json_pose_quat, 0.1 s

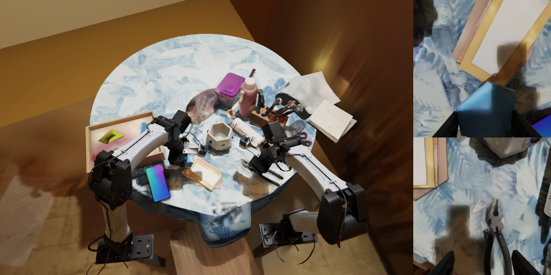R 261 -216 103, 26 30 -92, 75 -66 -1, 65. L 310 69 88, -2 -18 -98, -98 18 -1, 58. Camera -139 -7 942, 54 -3 -84, -9 -100 -2
{"right": {"position": [0.261, -0.216, 0.103], "rotation": [0.088, -0.893, -0.402, -0.183], "gripper": 0.065}, "left": {"position": [0.310, 0.069, 0.088], "rotation": [0.064, 0.637, -0.765, 0.062], "gripper": 0.058}}

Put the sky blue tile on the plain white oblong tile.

{"right": {"position": [0.261, -0.215, 0.103], "gripper": 0.066}, "left": {"position": [0.291, 0.031, 0.073], "rotation": [0.082, 0.565, -0.819, 0.058], "gripper": 0.016}}
